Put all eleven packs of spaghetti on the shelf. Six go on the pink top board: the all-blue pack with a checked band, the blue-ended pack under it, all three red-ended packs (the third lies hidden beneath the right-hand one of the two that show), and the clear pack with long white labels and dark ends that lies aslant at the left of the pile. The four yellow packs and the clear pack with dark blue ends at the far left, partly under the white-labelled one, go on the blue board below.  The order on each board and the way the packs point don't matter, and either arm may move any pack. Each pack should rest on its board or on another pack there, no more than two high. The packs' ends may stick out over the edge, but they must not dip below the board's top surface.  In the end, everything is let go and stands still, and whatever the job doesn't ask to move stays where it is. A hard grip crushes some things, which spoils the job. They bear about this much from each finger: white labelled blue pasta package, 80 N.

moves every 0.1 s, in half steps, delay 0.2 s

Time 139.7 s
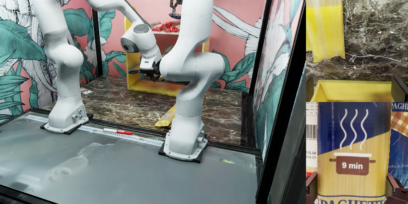C524 R540524617494600507594508468069e539481495 L514603551532586540412512545085e405480520

R523514560 L530550470508500493500
R521516548 L526550476506498494500
R512512528 L518530485
R509510520 L514524491
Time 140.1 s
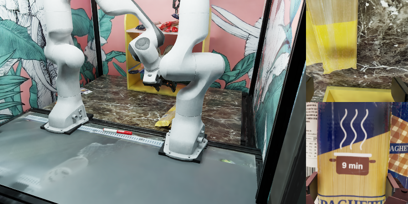C524 R544526629494600507594508468069e538485507 L519614544535582545412513546085e417482529

R509512518 L509524497501500497500
R512516521 L509534495
R510514522 L509528495501500497500
R507508514 L510514499
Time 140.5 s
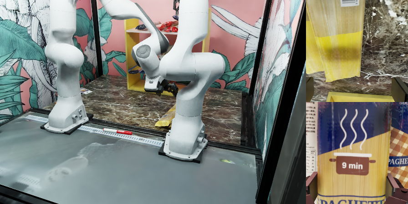C524 R545528633494600507594508468069e538487511 L520620542536581546412513546085e423485535

R507508513 L506510500
R509510514 L504514499
R510514516 L504516501
R508514516 L506516500
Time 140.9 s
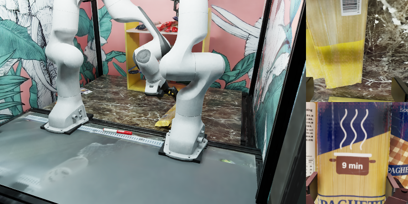C524 R546530635494600507594508468069e538488513 L521623541537581546412514546085e427487538

R507510514 L506512500
R506506511502502499516 L506506500
R506502506502502499516 L504500501
R504500505502502499516 L504500501
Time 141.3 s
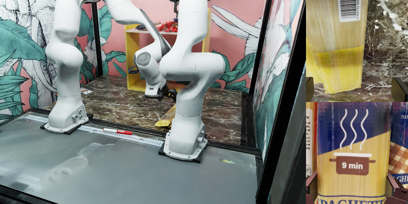C524 R547532636494600507594508468069e538488515 L521626541537581546412514546085e430488539

R503504503499502498510
R504510505
R504506505
hold
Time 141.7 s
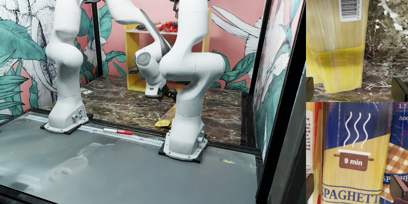C524 R547532637495600507594507468085e539488515 L521626541537580546412514546085e430488539

hold
hold
hold
hold
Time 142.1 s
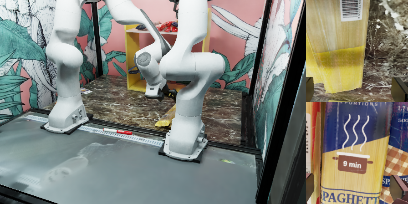C524 R547532637495600507594507467085e539489515 L522626541537580546412514546085e430488539

hold
R499486496 L502514499
R497470491 L505528496
R490450472 L507544495
R485442458 L507546495502502499500
R490464472 L504526499
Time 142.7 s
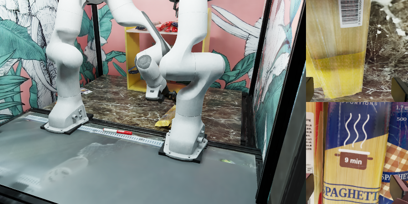C524 R547528636495600508594507467085e538488515 L522630540537580546412514546085e433490541

R486486465 L502522499
R481502452 L503524501
R474492431 L501534502
R475488428 L499532498
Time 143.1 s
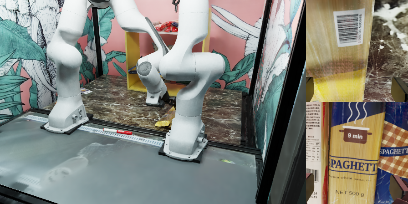C524 R544522629495600507594507467085e538486509 L523636540538580547413514547085e439494545

R477498436 L482520504
R476504438 L476506510
R475498435 L467498516
R476496432 L460500520
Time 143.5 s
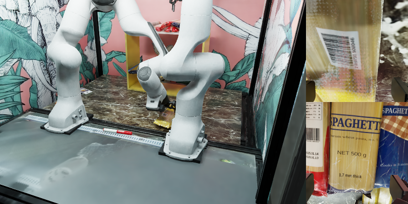C524 R539520615495600507594507467085e539480493 L522641540538580547413514547085e442497547

R481502435 L469492515
R483508434 L478484510
R492516435 L496474499501498504500
R496524436500504500500 L506470494503498508500
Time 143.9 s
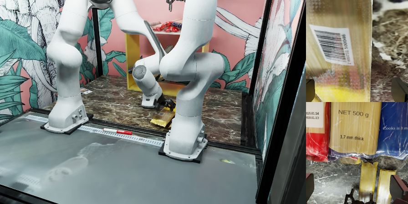C524 R534519601496600507594507467085e540478479 L517640543538580547413514547085e438495546

R507536440 L521468486505496513500
R512542445497504499500 L528468484508496516500
R523546452497506499500 L526474484508496516500
R525544462 L516484486506496511500
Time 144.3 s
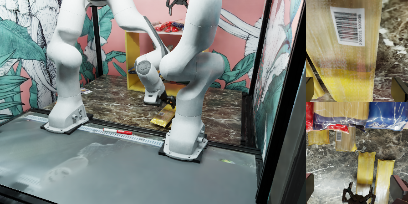C524 R534524588496600506593506465085e541479466 L520634542533580550411508546085e436492543

R515530478500504500500 L505494496503498508500
R512524481
R511522483
R514524480500502500500
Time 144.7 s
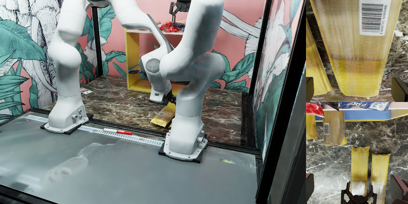C524 R538532581497600505592505462085e542480458 L523631540527580553410500544085e438493541

R513520483
R508512487500502500500
R505512490
R506510492498502501500
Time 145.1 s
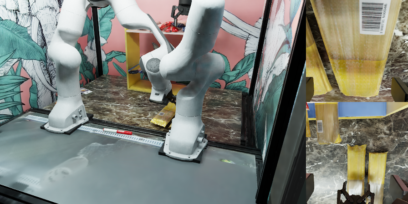C524 R540536577498600505592504460085e542481455 L523631540526581553410500544085e438493541

R507512491
R507512491
R507510489
R504506492
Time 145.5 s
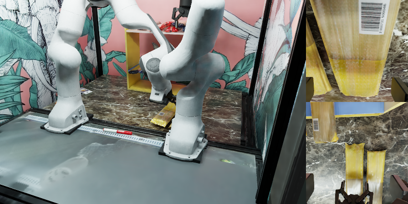C524 R541538576498600504591503459085e542481454 L523631540526581553410500544085e437493541

hold
hold
hold
L496514495494496502500
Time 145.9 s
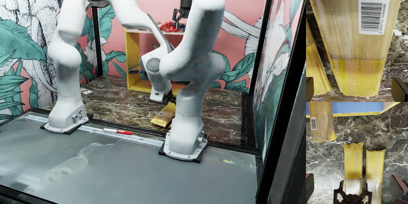C524 R542539575498600504591504459085e542481452 L523631540526581553410500544085e437493541

L495528491487494505500
L495542491486494507500
L499546496487496507500
L501544496492498503500
L503540497
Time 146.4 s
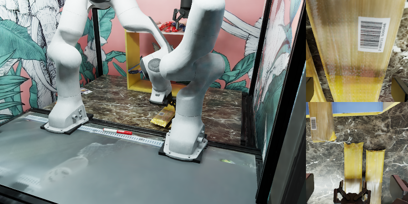C524 R542539575498600504591504459085e543481452 L521637539521586547409500541085e440495544

L504530501
L504526499
L504512501
L504506501
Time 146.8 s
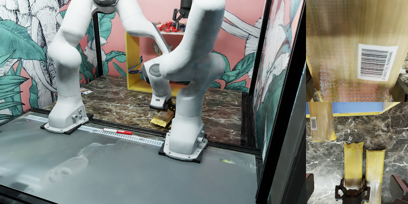C524 R542539575498600504591504459085e543481452 L521644538520587545409500541085e444499547

L504500501502500499494
L503500501502500499494
L503500501500500500490
L504500499500500500494
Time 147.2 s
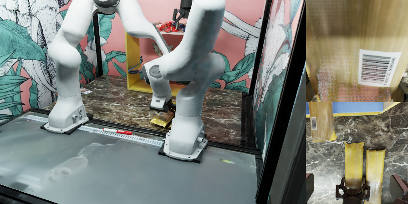C524 R542539575498600504591504459085e543481452 L521645538520587545409500541083e445500547

L502500499500500500485
L502500499500500500485
L500500500500500500460
L500500500500500500460
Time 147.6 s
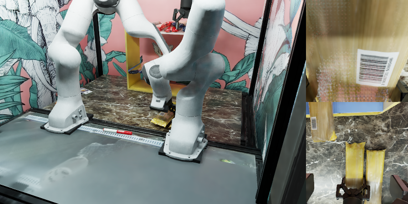C524 R542539575498600504591504459085e543481452 L521645538520587545409500541078e445500547

L500500500500500500460
hold
L500482500
L500466500
L501432502
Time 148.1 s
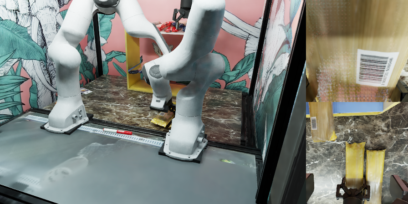C524 R542539575498600504591504459085e543481452 L521644538520587545409500540078e444499546

L499412503
L496422501
L494440502
L494476500
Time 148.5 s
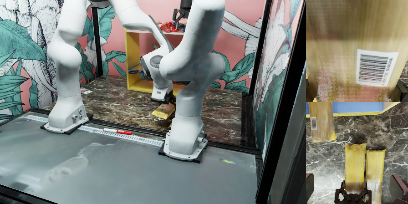C524 R542539575498600504591504459085e543481452 L522632538521587545409501541078e437493542

L497490503
hold
hold
L501496502
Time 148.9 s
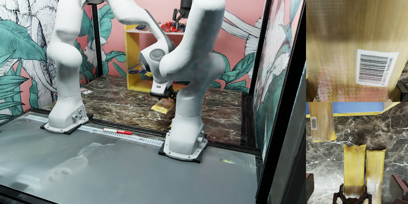C524 R542539575498600504591504459085e543481452 L521627538520587545409500540078e433489539

L501496502
L501496502
hold
hold
hold
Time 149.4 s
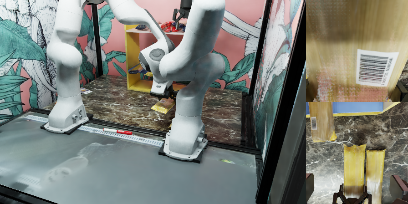C524 R542539575498600504591504459085e543481452 L522626538520587545409500540078e432489539

hold
R499514492498502501500 L494484502
R498528484494502502500 L490470501
R500544477492500503500 L482446502498498501490
R502546476492500503500 L479434501
R501536478494500502500 L482446502
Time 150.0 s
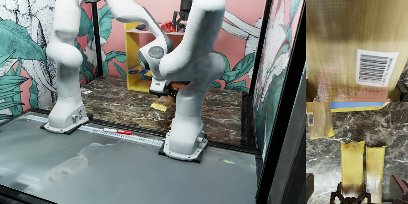C524 R542543572497600501591503458085e543482452 L520622539520587546409500540078e428487536

R502532480494500502500 L482448502496498501490
R501534478492500503500 L479448501495498504490
R502540476492500503500 L480434505
R501540478492500503500 L477430502498498501490
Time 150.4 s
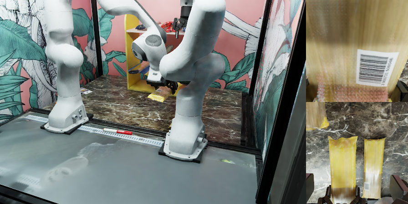C524 R542551567495600496591503458085e543482450 L516610539519587545408500539078e416482526

R501540478492500503500 L476438498
R501538478492500503500 L478440504496498501490
R502546476492500503500 L472446516496498501490
R502554470491500503500 L462454526494498502490
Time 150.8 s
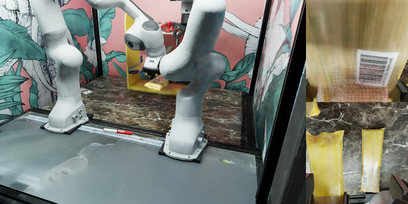C524 R542560562493599490591502458085e543482450 L512596540518588544408500538078e401480514

R503562465488500502500 L453472542
R501558468491500503500 L454484544496498499490
R500556470491500503500 L456498543
R501558468489500504500 L459498546
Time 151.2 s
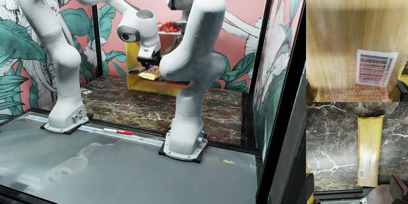C524 R542572555491598482590500457085e544482450 L504588547516589543407499537078e389481508

R503560467488500502500 L458496549496500501490
R502558470489500504500 L456498545
R502558470491500503500 L458496544496498499490
R502560470491502503500 L458496544
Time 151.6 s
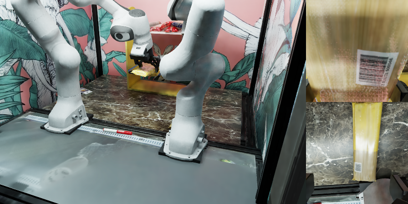C524 R542584548489596474590499457085e544482452 L494588558515590542407499536078e381482506

R502560470489502504500 L457498547
R501560468489500504500 L460498548496500499490
R502558470489500504500 L458496551
R502558470491500503500 L460496550
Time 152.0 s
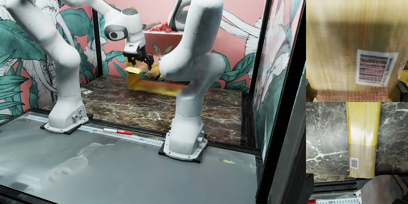C524 R541596541486593466590498456085e544481456 L484588567514590541406499535078e375484505

R502558470489500504500 L469498556499498498490
R502560470489500504500 L477502561
R501562472491500503500 L500504566504500499490
R502564476492500503500 L515506567506502498490
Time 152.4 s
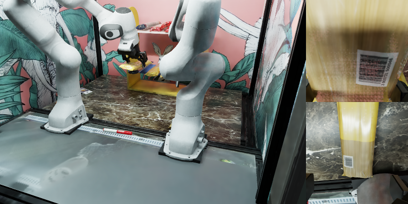C524 R541608533484589458590496456085e544479464 L476588579514591540406500533078e373485504

R502564482494500502500 L527508565506500498490
R500566489494500502500 L528508567505500496490
R499554498 L531508565507500495490
R500542500 L531508563507500495490
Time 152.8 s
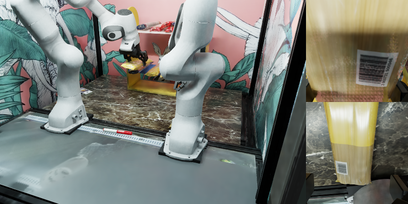C524 R542622528482587454590495456085e543478476 L478590592515589543406499534078e383481509

R501516504 L529510564508500497490
R501504502 L530508566506500498490
L529512564504498499490
L531512563503500497490
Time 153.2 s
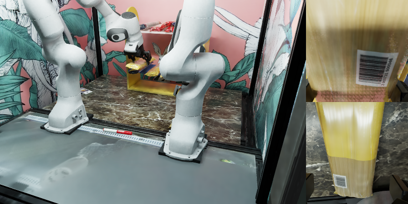C524 R542629528482586453590495456085e542479486 L483592605516587547406499534078e395479518

L531512563
L527512565503500497490
L518508540
L520506533
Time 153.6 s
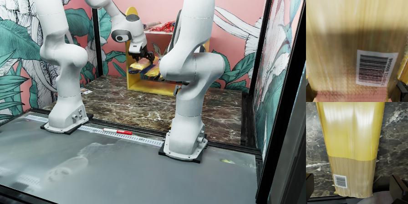C524 R542629528482586453590495456085e542479486 L488595618517586549406500534078e403479529

L516508533
L515508537
L513512531502500499490
L512510521
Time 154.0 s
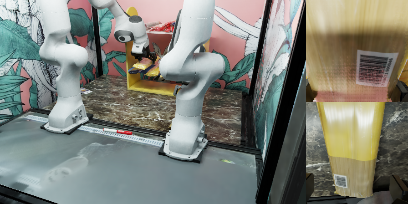C524 R542629528482586453590495456085e542479486 L490596624518585550406500534078e406480536

L512508521
L507508519
L505506515
L507504513
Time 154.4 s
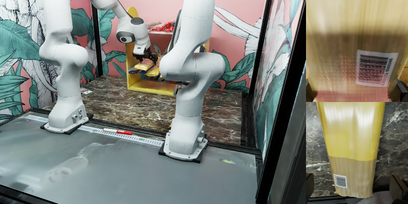C524 R542629528482586453590495456085e542479486 L492599629517585550406499534078e409482543

L510506516
L508508516
L507506513
L503502508499498498514
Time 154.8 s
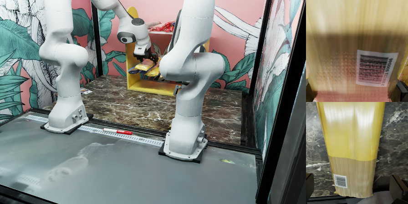C524 R542629528482586453590495456085e542479486 L493600632518585550406499534078e410483545

L503498503499498498507
L503498501500500500507
hold
L499506498
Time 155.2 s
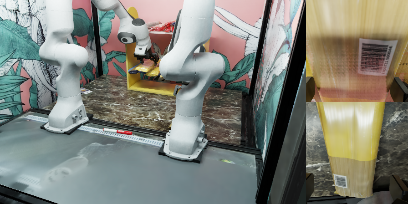C524 R542629528482586453590495456085e542479486 L494600633518584551406500534084e410483547

L500504500
hold
hold
hold
